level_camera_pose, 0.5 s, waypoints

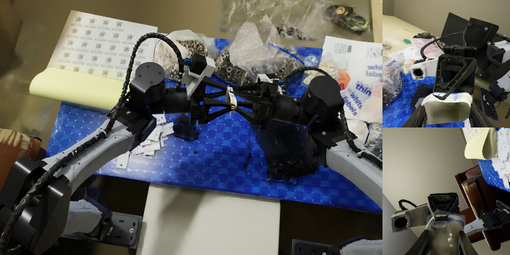R 93 638 314, -96 8 27, -5 89 -45, 36. L 78 632 309, 99 10 8, 11 -37 -92, 51. Camera 900, 0 93 36, 100 1 0
R523659328404508527495589455036 L519658327599510508511463408051

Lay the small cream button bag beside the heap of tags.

R523659329404508527495589455054 L519658327599510508511463408010
